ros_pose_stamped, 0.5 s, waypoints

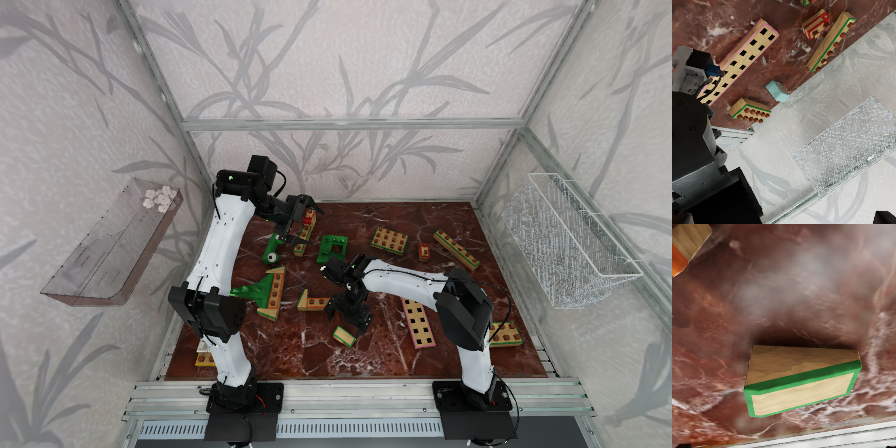R 172 34 69, -29 20 -94, -50 -87 -3, 85. L 335 114 335, 8 -76 -65, 77 -37 52, 79. Camera -116 56 886, 64 0 -77, -1 -100 -1
right_pose: {position: {x: 0.1724, y: 0.0344, z: 0.0691}, orientation: {x: -0.951, y: 0.250, z: 0.168, w: 0.061}}
right_gripper: {position: 0.0854}
left_pose: {position: {x: 0.3351, y: 0.1137, z: 0.3348}, orientation: {x: 0.813, y: 0.404, z: -0.147, w: 0.392}}
left_gripper: {position: 0.0789}

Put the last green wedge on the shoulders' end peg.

right_pose: {position: {x: 0.1670, y: 0.0294, z: 0.0671}, orientation: {x: -0.947, y: 0.258, z: 0.184, w: 0.049}}
left_pose: {position: {x: 0.3349, y: 0.1143, z: 0.3349}, orientation: {x: 0.812, y: 0.405, z: -0.145, w: 0.394}}
left_gripper: {position: 0.0800}
